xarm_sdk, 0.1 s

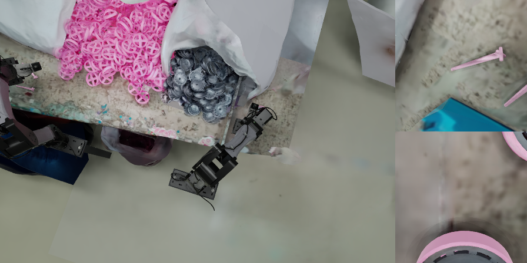R 300 -453 32, 18 1 -98, -1 -100 -1, 63. L 227 527 157, 37 32 -88, -75 -45 -48, 28. Camera 17 -303 1351, 16 3 -99, 30 -95 1
right.set_servo_cartesian([299.6, -453.0, 31.7, -179.4, -10.3, -1.0])
right.set_gripper_position(583)
left.set_servo_cartesian([227.0, 527.3, 157.3, -151.4, 4.3, -56.9])
left.set_gripper_position(262)

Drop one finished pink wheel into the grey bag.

right.set_servo_cartesian([269.9, -415.6, 98.2, -179.7, -10.9, -2.3])
right.set_gripper_position(479)
left.set_servo_cartesian([227.0, 527.3, 157.3, -151.3, 4.3, -57.0])
left.set_gripper_position(263)
